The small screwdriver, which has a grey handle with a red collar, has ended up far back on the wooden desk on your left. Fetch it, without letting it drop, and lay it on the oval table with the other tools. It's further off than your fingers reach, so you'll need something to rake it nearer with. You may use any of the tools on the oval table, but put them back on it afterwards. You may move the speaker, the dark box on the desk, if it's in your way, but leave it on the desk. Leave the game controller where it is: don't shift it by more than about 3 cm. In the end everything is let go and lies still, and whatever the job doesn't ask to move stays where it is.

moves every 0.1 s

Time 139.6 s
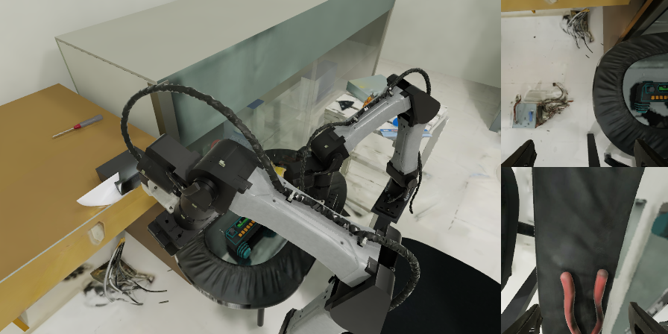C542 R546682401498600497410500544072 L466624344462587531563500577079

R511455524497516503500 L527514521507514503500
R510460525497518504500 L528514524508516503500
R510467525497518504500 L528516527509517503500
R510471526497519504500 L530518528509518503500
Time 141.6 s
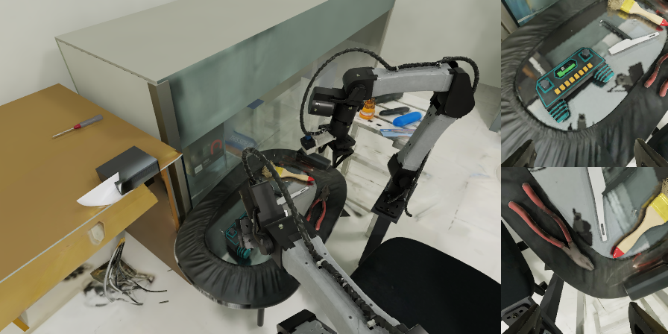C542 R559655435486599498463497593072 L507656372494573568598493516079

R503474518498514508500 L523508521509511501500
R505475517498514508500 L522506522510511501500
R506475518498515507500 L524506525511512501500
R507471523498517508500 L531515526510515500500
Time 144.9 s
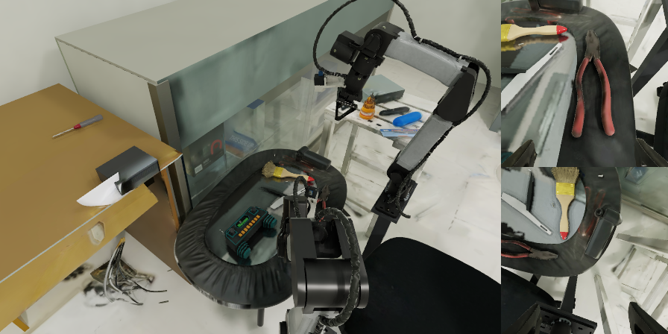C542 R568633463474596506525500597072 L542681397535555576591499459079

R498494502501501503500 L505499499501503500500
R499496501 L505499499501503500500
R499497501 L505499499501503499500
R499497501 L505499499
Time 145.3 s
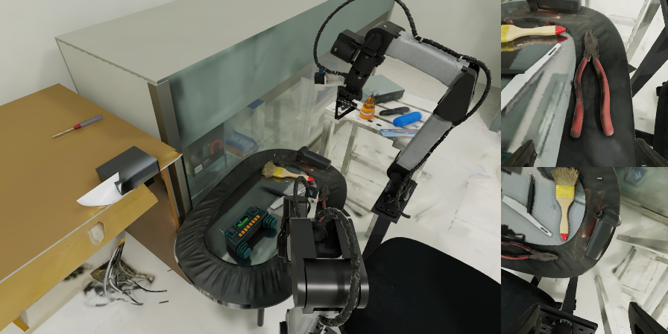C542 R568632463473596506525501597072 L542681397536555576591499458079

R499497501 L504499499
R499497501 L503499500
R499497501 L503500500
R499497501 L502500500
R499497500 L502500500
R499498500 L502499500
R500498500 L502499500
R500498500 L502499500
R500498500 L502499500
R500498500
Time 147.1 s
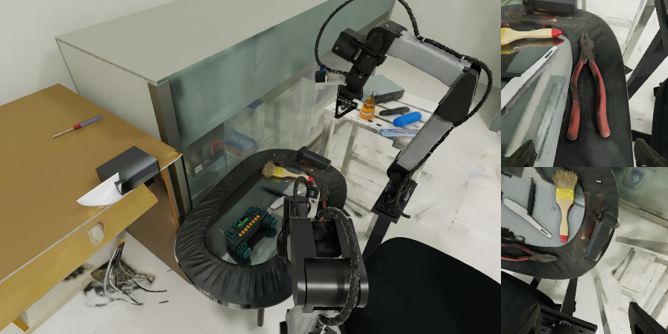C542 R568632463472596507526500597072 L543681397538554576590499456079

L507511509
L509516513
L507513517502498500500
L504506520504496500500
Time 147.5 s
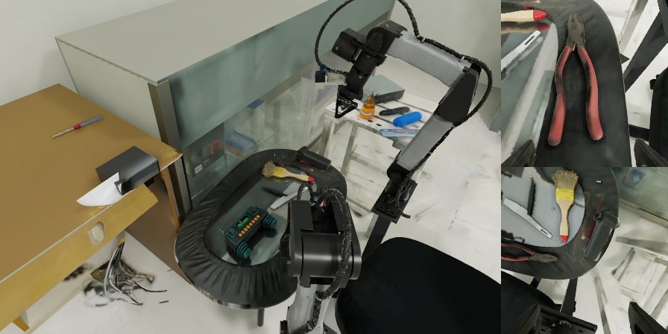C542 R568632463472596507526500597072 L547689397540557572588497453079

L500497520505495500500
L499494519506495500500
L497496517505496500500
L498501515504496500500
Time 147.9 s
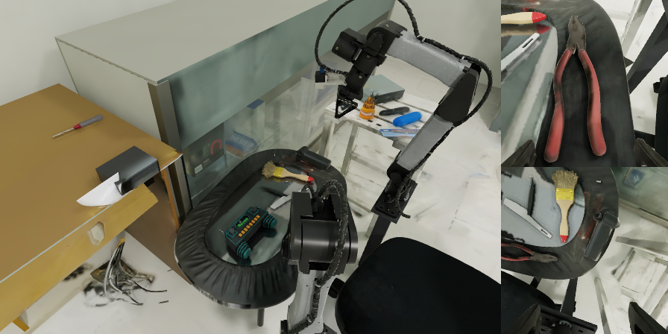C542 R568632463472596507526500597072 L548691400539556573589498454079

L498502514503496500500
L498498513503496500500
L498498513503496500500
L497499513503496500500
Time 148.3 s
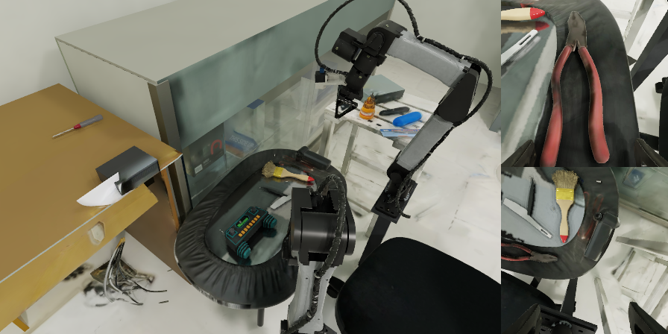C542 R568632463472596507526500597072 L549693401539555574589499454079

L497500512502497500500
L497498510502497500500
L497494510503497500500
L497494510503497500500
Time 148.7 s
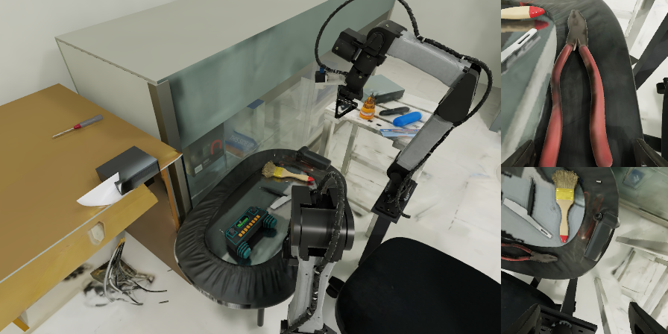C542 R568632463472596507526500597072 L549694401539555574589499454079

L496496509502497500500
L496497508501497500460
L496497508501497500460
L497496507501497500460
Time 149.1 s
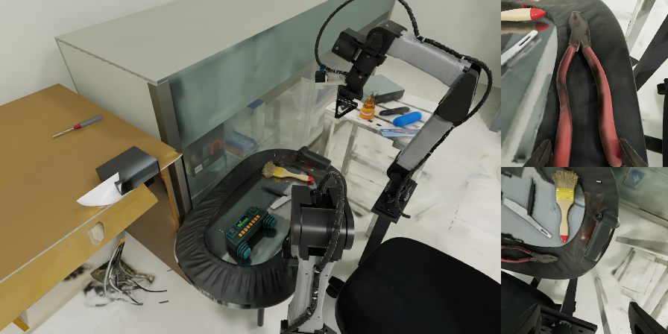C542 R568632463472596507526500597072 L549694402539555574589500454053

L497496507501497500460
L496496507501497500460
L496496507501497500460
L496496507501497500490
L496496507501497500490
L496496507501497500490
L497496507501497500490
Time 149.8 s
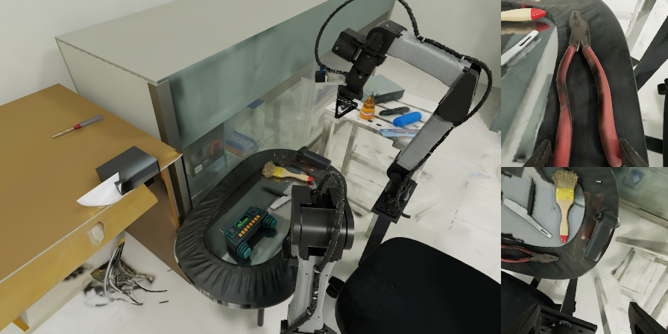C542 R568632463472596507526500597072 L548694402538555574589500455053

L497497507501497500490
L498497505
L498497504
L499497504
L499497503
L499497503
L499497503
L499497503
L499497503
L499497503
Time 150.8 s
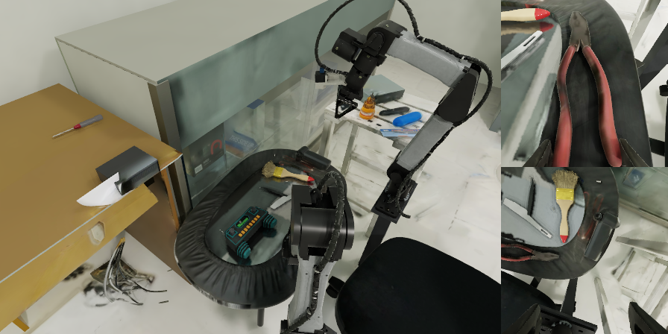C542 R568632463472596507526500597072 L548694403537555575590499456053

L500497503
L500497503
L500497502
L501497502
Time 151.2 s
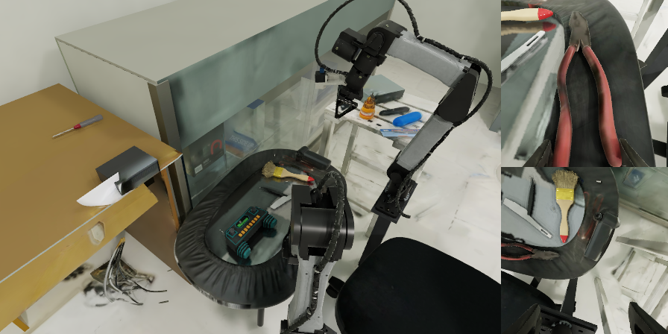C542 R568632463472596507526500597072 L547694403536555575590500457053

L501497502
L501497502
L501497502
L501497502
L501498502
L501498501
L501498501
L500488500501500499490
L500479499502500498490
L497461497502499496490
L495444496503497494490
L488430491505493491490
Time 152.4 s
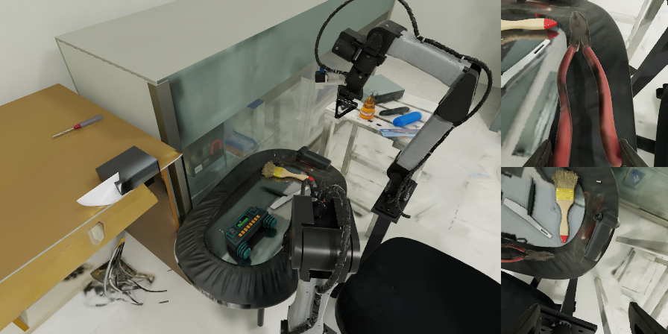C542 R568632463472596507526500597072 L547684401535555576591497459053

L480426487505489488490
L472435482504485485490
L468446478502483483490
L467454477500482482490
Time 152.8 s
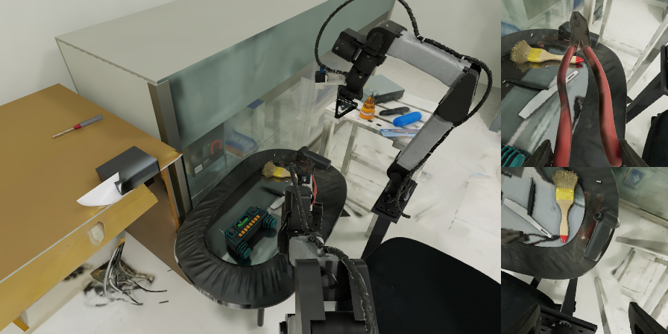C542 R568632463472596507526500597072 L537663396527545585596487476053

L468457475500482481490
L468455476500482481490
L469449478502482482490
L468444480504481482490
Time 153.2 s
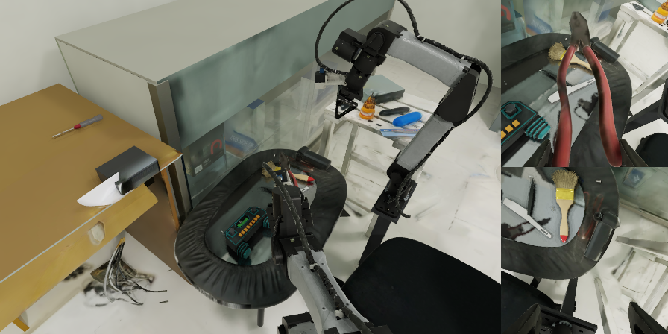C542 R568632463472596507526500597072 L524651388514542589595470500053

L469443479505481483490
L466444480505481483490
L465445483504482483490
L464446486504482483490
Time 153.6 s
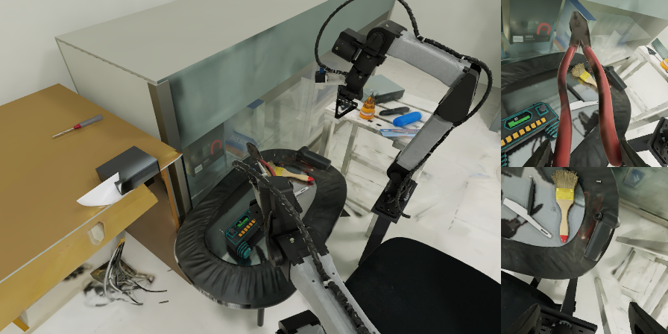C542 R568632463472596507526500597072 L511635382497539592586455522053

L465447489504483483490
L466449491505483484490
L466452492506483484490
L465453493508483485490
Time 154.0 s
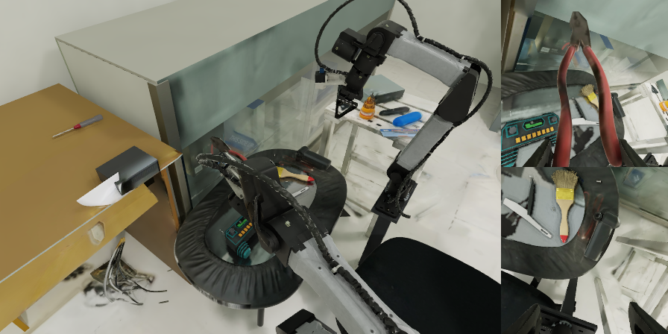C542 R568632463472596507526500597072 L497622379483540590570441540053

L464453494509482486490
L463454497511482487490
L462454498512482488490
L460457500513482490490
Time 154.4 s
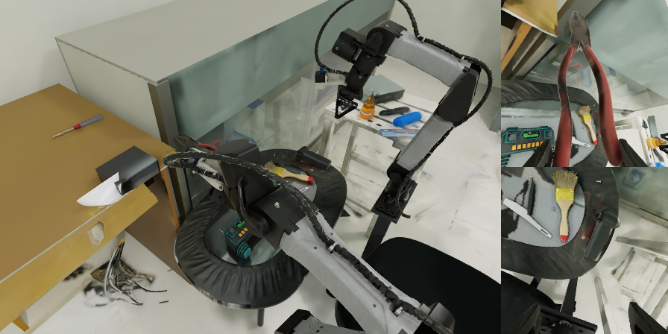C542 R568632463472596507526500597072 L484612379470539587549428549053

L459459502513482491490
L468465502512485495490
L467464504513485496490
L463462505515484497490
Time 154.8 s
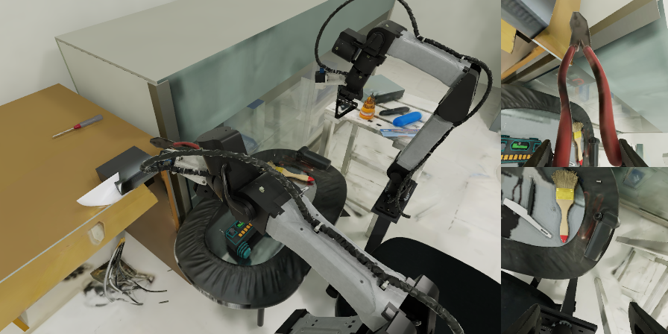C542 R568632463472596507526500597072 L474609380461540583530420552053

L464460506515486500490
L460459508517485501490
L459459510518484501490
L463459509517486502490
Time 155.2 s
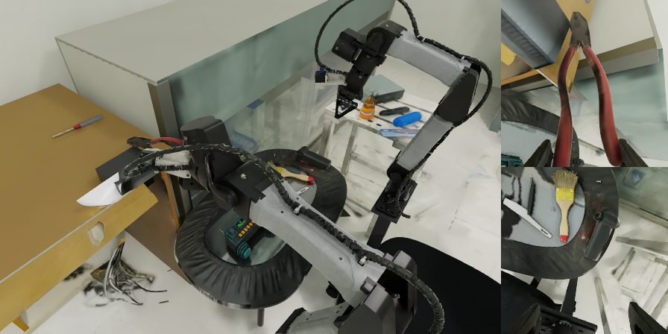C542 R568632463472596507526500597072 L464606383453537580515414549053

L460460511518485502490
L458459512519484502490
L461459512518485503490
L459458513518484504490
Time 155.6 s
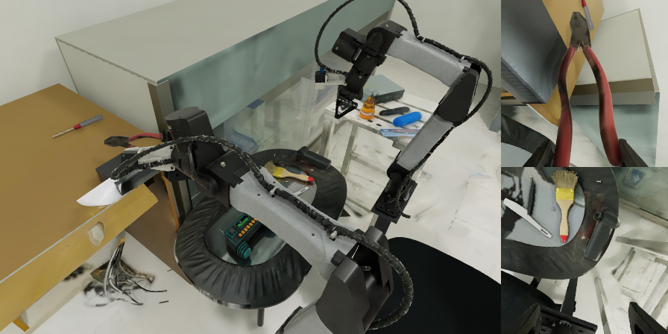C542 R568632463472596507526500597072 L452605388444535575502410543053

L460456513518484504490
L460455513517484504490
L472458508515488505490
L477460506514490505490
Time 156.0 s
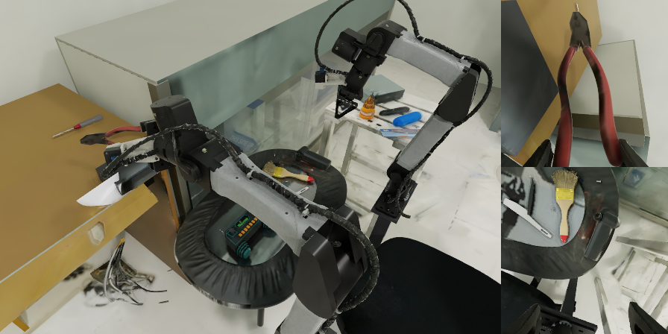C542 R568632463472596507526500597072 L441602392435532569492407535053

L481462505513491505490
L481462508512492506490
L483465507511493506490
L486467505510494506490
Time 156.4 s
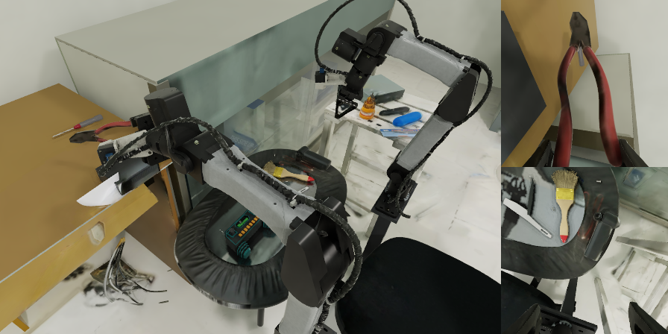C542 R568632463472596507526500597072 L436600395431530566487405529053

L489467503509495507490
L490467503508495507490
L491468503508496507490
L491469503508496507490
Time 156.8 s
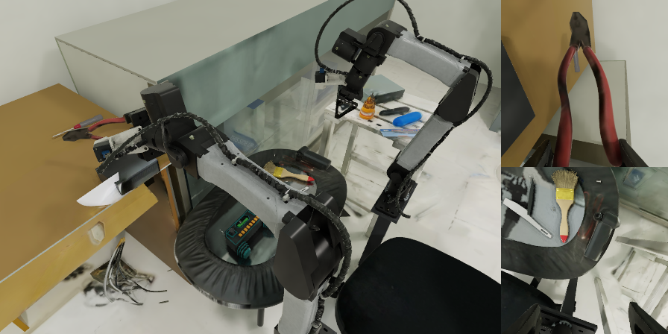C542 R568632463472596507526500597072 L432598396428529563485405526053

L491472503507496506490
L493473502507497506490
L496473501506498507490
L499474499505499507490
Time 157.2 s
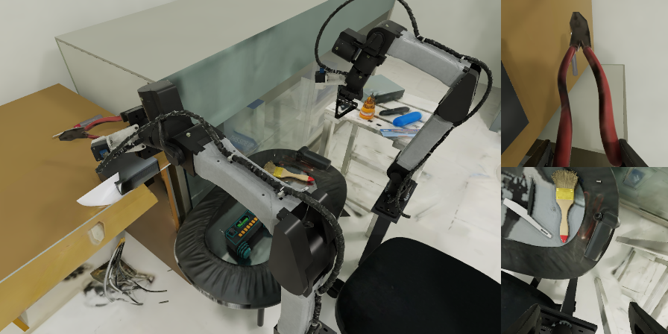C542 R568632463472596507526500597072 L431598397427528562483404524053

L500474499505499507490
L500474499505499507490
L500474499505499507490
L500474499505499508490
L500474499505499508490
L500474499505499508490
L500474499505499508490
L500474499505499508490
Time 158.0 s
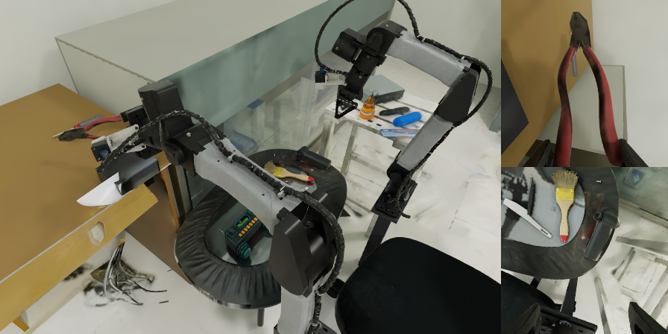C542 R568632463472596507526500597072 L430598397427528562483404524053

L500474499505500508490
L500473499505500508490
L500474499505500508490
L500474499505500508490
L500474499505500508490
L500474499505500508490
L500474499505500508490
L500474499505500507490
L500477499504500507490
L501481498503500505490
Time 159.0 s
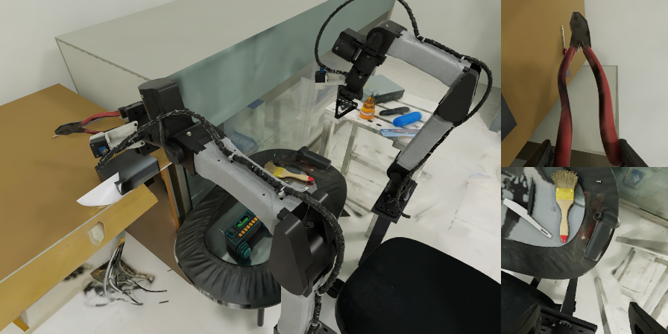C542 R568632463472596507526500597072 L430595397426524563486403521053

L501486498502500504490
L501488498501500503490
L501488498501500503490
L501488498501500503490
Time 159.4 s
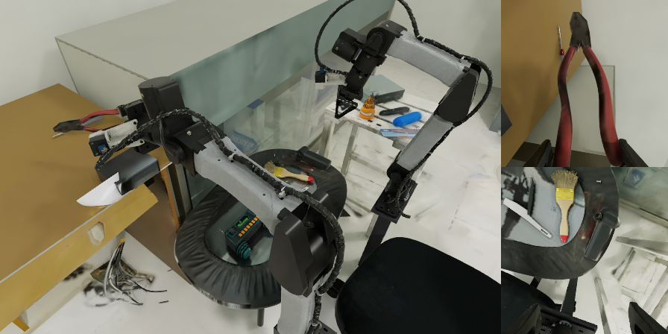C542 R568632463472596507526500597072 L430594397426523563487403520053

L501490498501500503490
L501492498
L501493498
L501493498
L498493507500503503490
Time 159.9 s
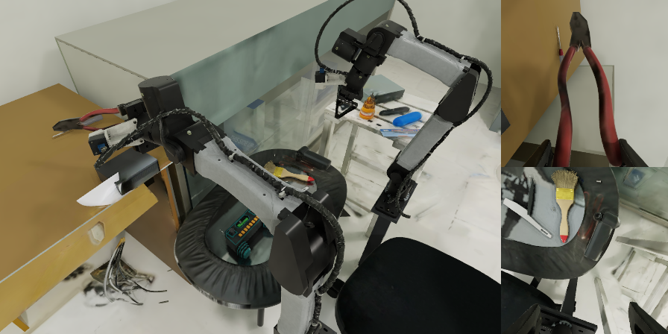C542 R568632463472596507526500597072 L430593397426523563488403520053

L494493516499506503490
L489495530498511504490
L485503540496515503490
L486512540495516501490
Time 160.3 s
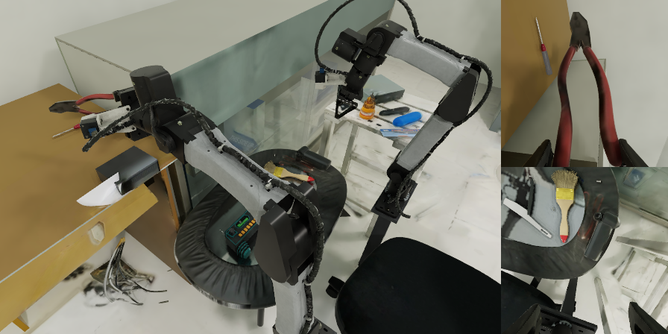C542 R568632463472596507526500597072 L426589406430518569494402520053

L488518541494518501490
L490520540493519501490
L490518540494520502490
L490521539494521503490
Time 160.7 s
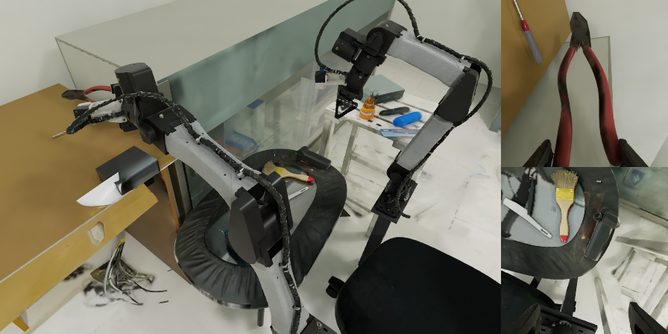C542 R568632463472596507526500597072 L422593420442519579501403525053

L491526538494522503490
L494526530495519502490
L496529527495518501490
L498530523495517501490
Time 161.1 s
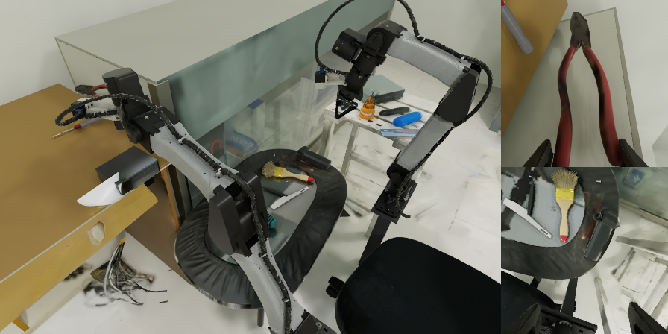C542 R568632463472596507526500597072 L418599430455521587509404527053

L499521516497514501490
L499523511496511499490
L499524507495508497490
L498520504496506498490
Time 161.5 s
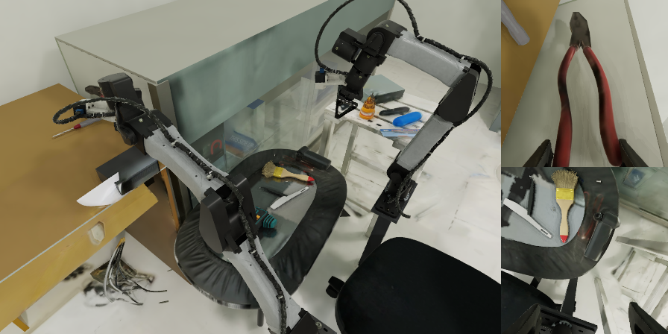C542 R568632463472596507526500597072 L418604435463522590512405528053

L498522502496505496490
L498524500495504495490
L497524500495503495490
L497524500495502495490
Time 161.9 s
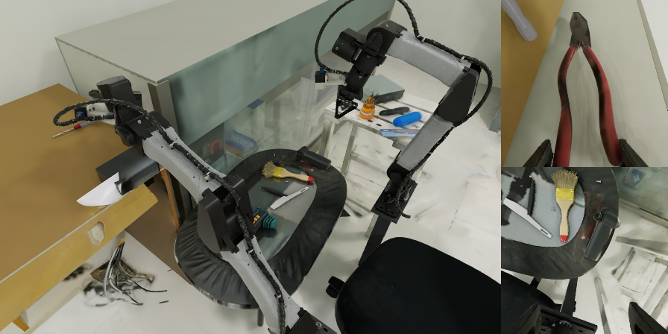C542 R568632463472596507526500597072 L418607435465525590511405531053

L497522499495502495490
L497521499496502496490
L497520498496502496490
L497519498496501496490
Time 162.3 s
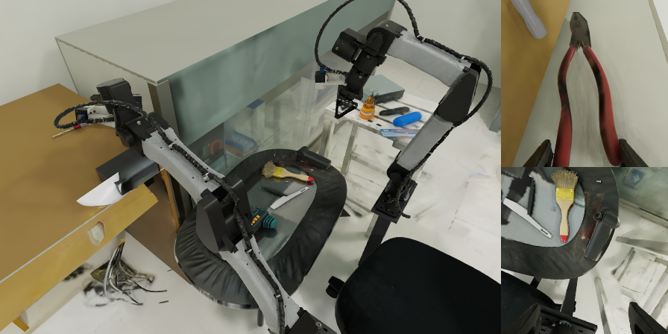C542 R568632463472596507526500597072 L417609436465527590509406532053

L498519498496501496490
L498518498497501496490
L497517498497501497490
L497517498497501497490
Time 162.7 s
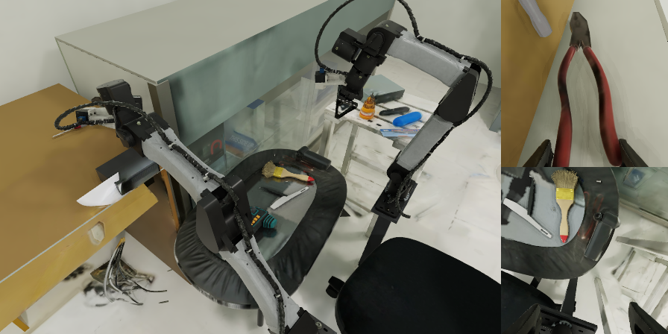C542 R568632463472596507526500597072 L417611436466529589508406533053

L497514498498501497490
L497513498498501497490
L498514498498501497490
L498513498498501497490
L497514498498501497490
L498511498498501498490
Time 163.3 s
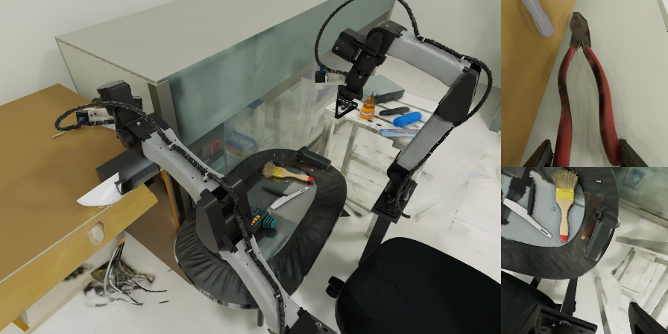C542 R568632463472596507526500597072 L417611436466529589508406534053

L498511498498501498490
L498511498498501498490
L498511498498501498490
L498511498498501498490
L498511498498501498490
L498510498498501498490
L500507499
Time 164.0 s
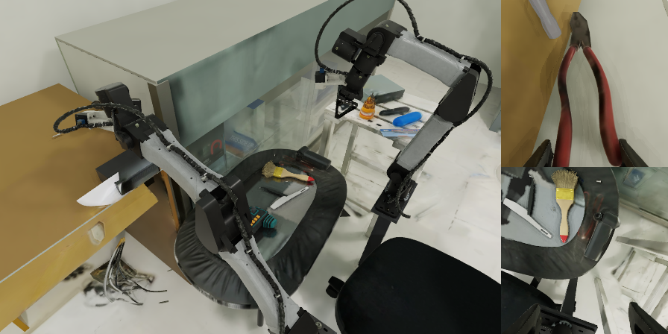C542 R568632463472596507526500597072 L416613435466530589507406535053

L501505500
L502504502
L502504502
L502504502
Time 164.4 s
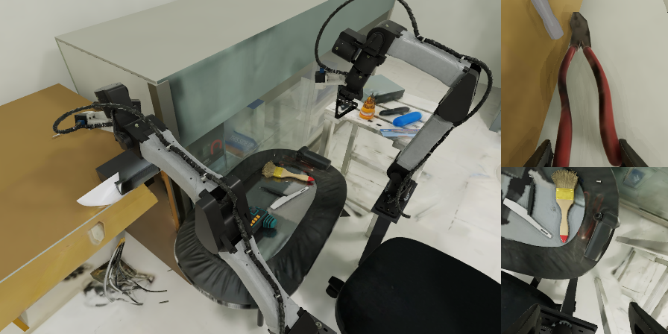C542 R568632463472596507526500597072 L416613435466531589507407535053

L502503502
L501503502
L501503502
L502503502
L502503502
L501502502
L502505501499501498490
L503507500498501496490
L504507499497500497490
L505507497496499497490
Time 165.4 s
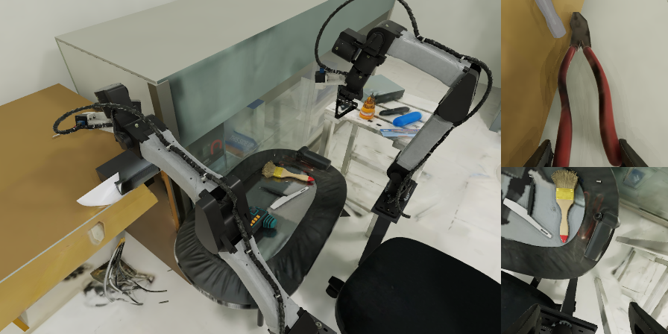C542 R568632463472596507526500597072 L417614434466532589507407536053

L506507495495497498490
L507507493494496498490
L509506490493494498490
L509505486492492498490
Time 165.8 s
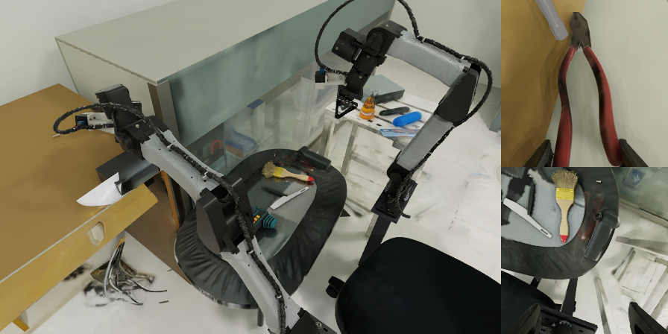C542 R568632463472596507526500597072 L417614433464532587509408538053

L510506485492489498490
L511505485491488498490
L509505485491487498490
L507506485491486498490
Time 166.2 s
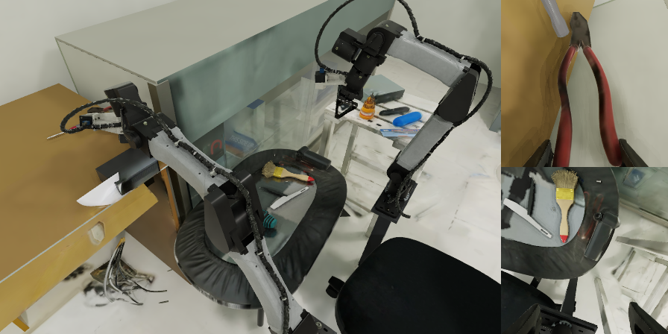C542 R568632463472596507526500597072 L419614431456536583508410543053

L506506484491485497490
L505505483491484497490
L503505482492484496490
L503505481492483496490
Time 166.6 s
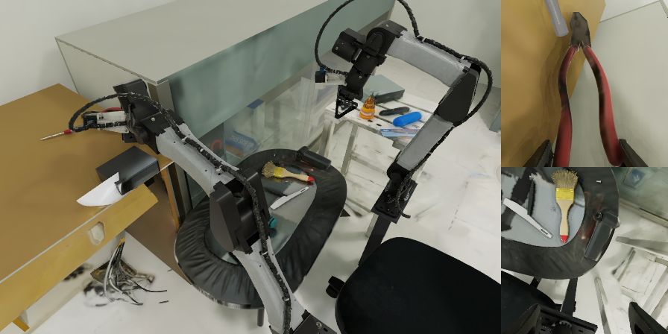C542 R568632463472596507526500597072 L419614429447538576505412548053

L502505480492483495490
L501505480492483495490
L501504479493483494490
L500503477493482494490
